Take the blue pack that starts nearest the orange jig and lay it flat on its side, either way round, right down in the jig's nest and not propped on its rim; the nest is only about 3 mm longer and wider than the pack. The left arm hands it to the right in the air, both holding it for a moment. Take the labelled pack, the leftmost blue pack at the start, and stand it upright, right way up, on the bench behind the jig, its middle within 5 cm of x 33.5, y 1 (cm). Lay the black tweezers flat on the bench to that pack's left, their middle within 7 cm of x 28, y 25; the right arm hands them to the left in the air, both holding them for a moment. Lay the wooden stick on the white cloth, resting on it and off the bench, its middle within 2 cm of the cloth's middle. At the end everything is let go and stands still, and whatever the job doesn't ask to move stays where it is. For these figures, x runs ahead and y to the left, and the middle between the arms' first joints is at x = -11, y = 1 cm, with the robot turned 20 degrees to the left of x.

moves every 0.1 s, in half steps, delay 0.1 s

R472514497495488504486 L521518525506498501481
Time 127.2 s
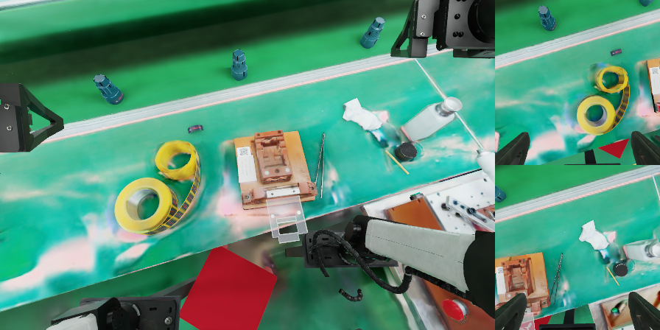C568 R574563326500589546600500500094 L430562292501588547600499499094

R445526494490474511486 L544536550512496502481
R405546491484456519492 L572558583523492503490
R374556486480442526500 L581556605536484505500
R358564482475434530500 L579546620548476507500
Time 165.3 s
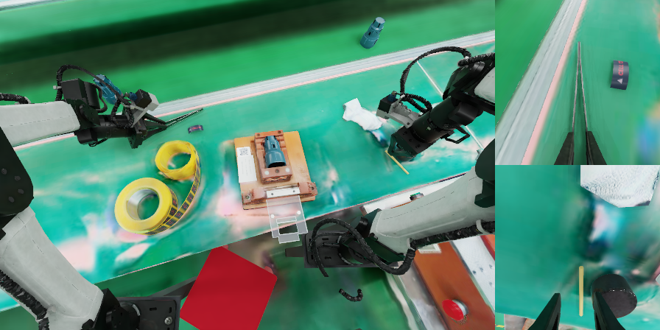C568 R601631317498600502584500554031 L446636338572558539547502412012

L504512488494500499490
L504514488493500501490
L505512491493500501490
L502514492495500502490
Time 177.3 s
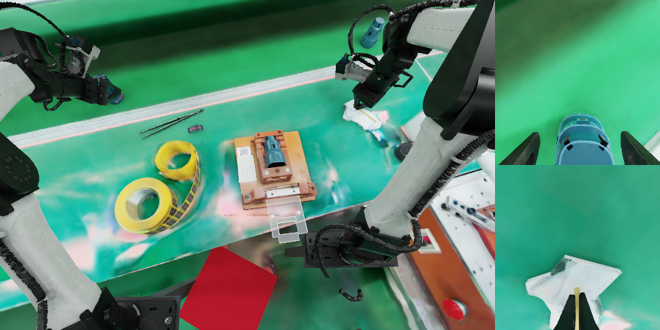C568 R584635353497600502571501570006 L403629366525576560593498463066

R502500501501500498515 L502494501502500501460
L500494500500500500462
L500494500500500500463
L500494500500500500463
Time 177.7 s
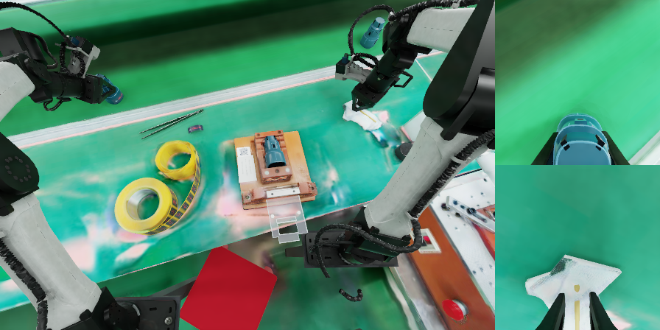C568 R584635354498600502571500570023 L403629366525576560593498463038

L500494500500500500463
R498478499 L507464499
R498456499 L514436498502502501490
R498414499 L562420489504510500490
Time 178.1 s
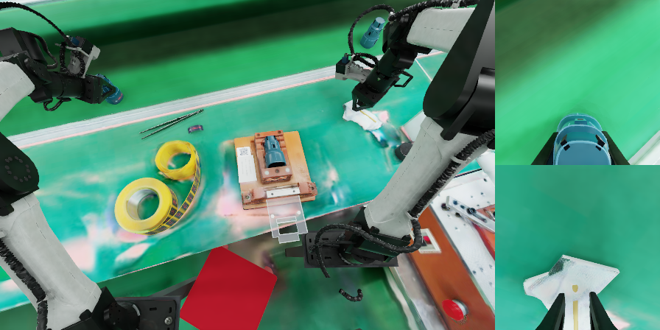C568 R585635354498600502571500570023 L403629365526576559593498463038

R497376496 L606410487510518498490
R496378491 L649424478511526497490
R493394478 L669450478509530496490
R492428469495500502500 L672476481509530496490
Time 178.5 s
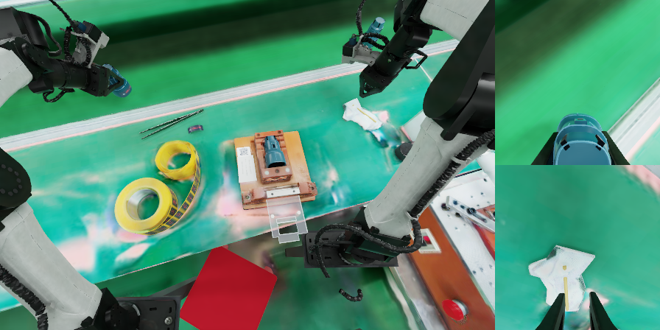C568 R586623358499600505571498570023 L419616362531575559589500454038

R491450470495500502500 L667488483509528496490
R492460476 L661488485509526496490
R494462481 L659482488511524497490
R496462487 L658482492511522497490
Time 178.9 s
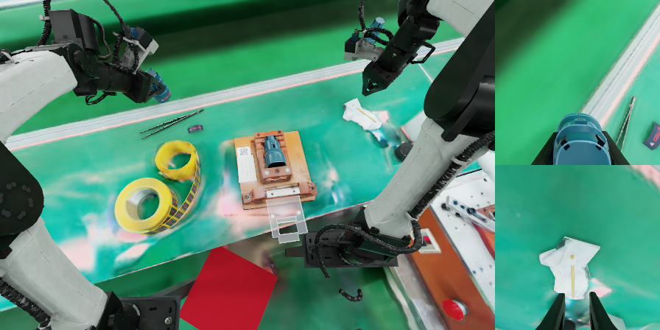C568 R585620355498600501571501570023 L448616357542574552579499438038

R497462489 L658490492508522497490
R497464492 L656500491504520500490
R497474496 L651510491504518502490
R499488497 L650522493500516504490
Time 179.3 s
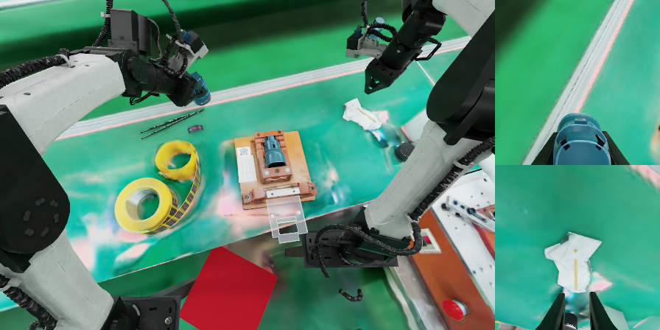C568 R585616354498600502571500570023 L477615353552573545566499425038

L649530496497514505490
R498506499 L637544506495512504490
R499506502 L624564508490510506490
R499506502 L575588508487502507490
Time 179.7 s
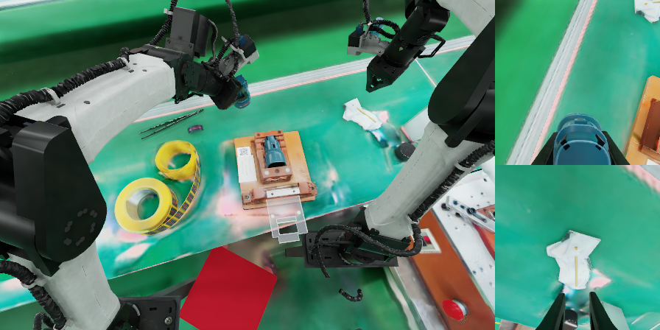C568 R584615354498600502571499570023 L504613349558572539555502416038

R500506500 L534598509487496507490
R500506500 L500592509489492508490
R500506500 L493580514493492505490
R500506500 L489570517495492504490
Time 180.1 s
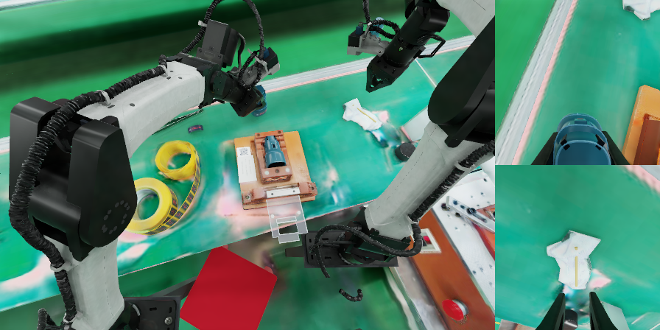C568 R584615354498600502571499570023 L513620348558574534551500414038

R500506500 L488564514495492504490
R500504500 L487562511494492503490
R500504500 L487560511493492505490
R500504500 L487560511493492505490
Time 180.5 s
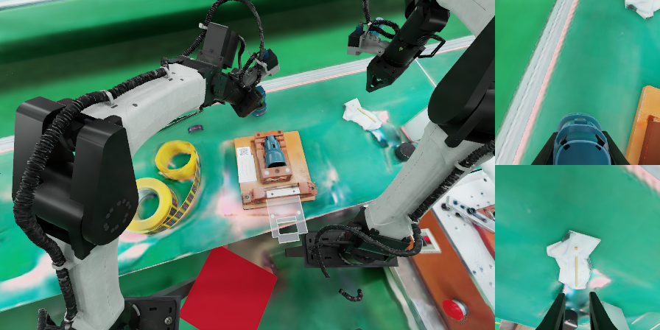C568 R584615354498600502571499570023 L513621348558574535551500414038

R500504500 L490560511493492505490
R500504500 L491552509494492503490
R500504500 L492532507496494503490
R500504500 L495508506
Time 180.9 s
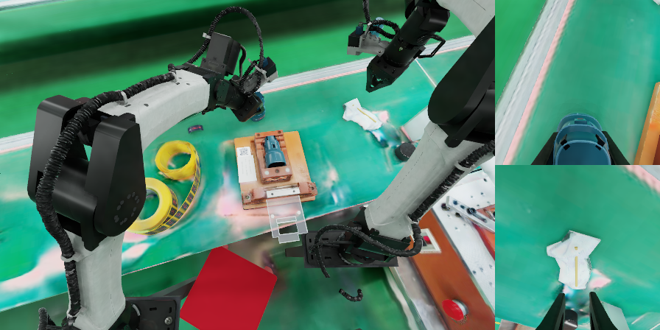C568 R584615354498600502571499570023 L512628349556576534553499415038

R500504500 L496504503
R500504500 L496506500
R500504500 L496504498
R500504500 L496504498
R500504500 L496504498
R500504500 L496504498
L496504498
L496504498
R500504500 L498504499
L498504499
L498504499
L498504499
L498504499
L498504499
L498504499
L498504499
L498504499499500502525
L498504499499500502525
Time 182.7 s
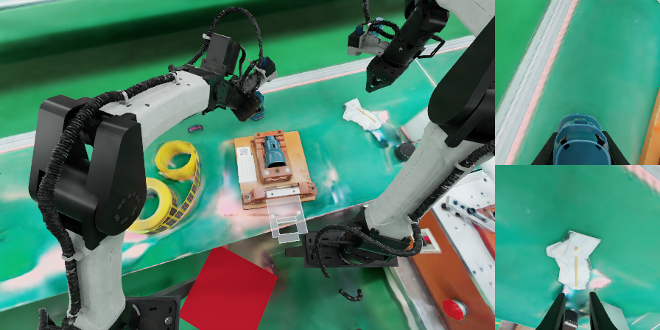C568 R584615354498600503571499570023 L512628350556575535554499416038

L498504499499500502522
L501496498
L504488500
L505486498
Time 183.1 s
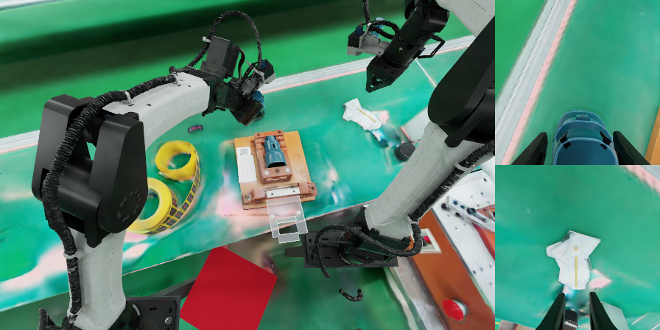C568 R584615354498600503571499570023 L511630350554576535555499417061

L487462486
L468438474
L448400462
L437348460506502497500
L452336471511504492500
L468358470511506492500
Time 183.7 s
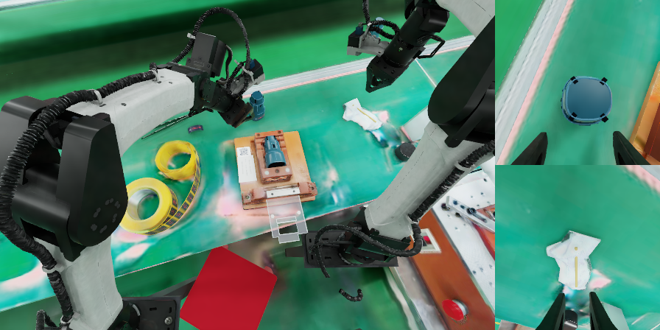C568 R584615354498600503571499570023 L502623346552578534557498418061

L490416468504508493500
L502458470497510496500
L507472474496508495500
L507470479498508495500
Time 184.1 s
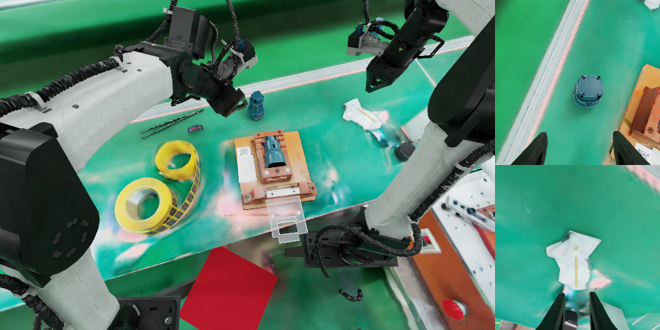C568 R584615354498600502571500570023 L499613344552577537557500418061

L509466482501508494500
L510464485502508492500
L508464489503506495500
L506466492505504496500
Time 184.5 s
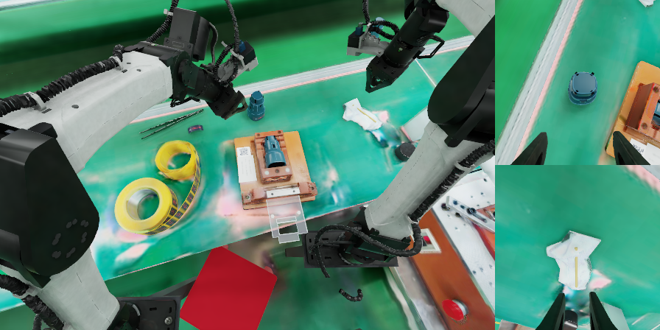C568 R584615354498600502571500570023 L499613343553577534556498417061

L504472497505502496500
L504482500
L502496501
L499504502
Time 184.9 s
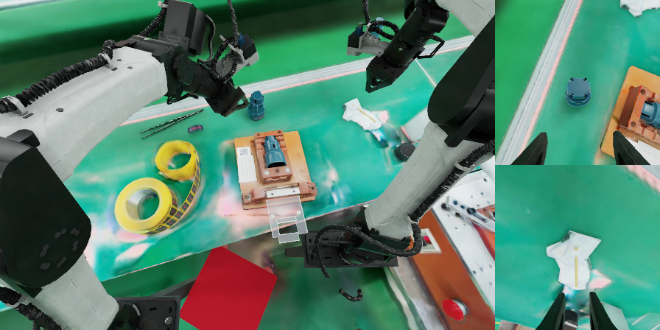C568 R584615354498600502571500570023 L500608342556575535554499416061

L499504502
L499504502
L499504502
L499504502
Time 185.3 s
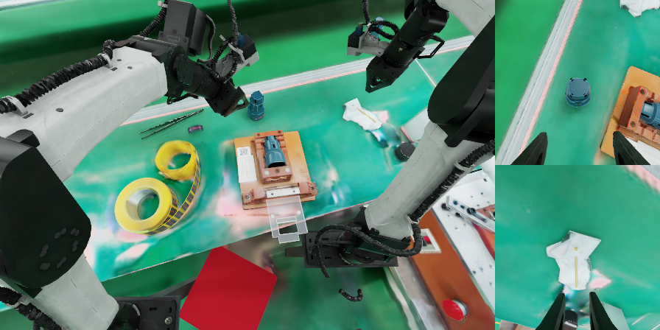C568 R584615354498600502571500570023 L500608342556575535554499416061

L499504502
L499504502
L499504502
L499504502
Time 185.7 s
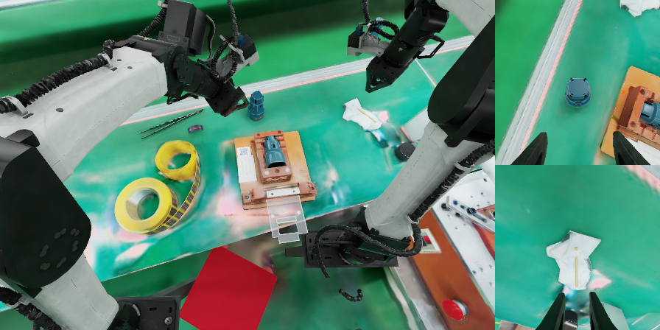C568 R584615354498600502571500570023 L500608342556575535554499416061

L499504502
L499504502
L499504502
L499504502
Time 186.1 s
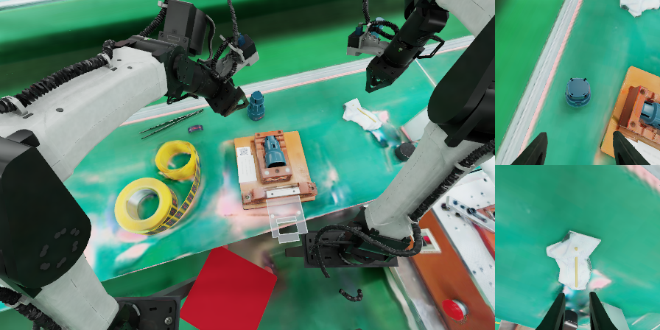C568 R584615354498600502571500570023 L500608342556575535554499416061

L499504502
L499504502
L499504502
L499504502
L499504502
hold
hold
L499504502
done
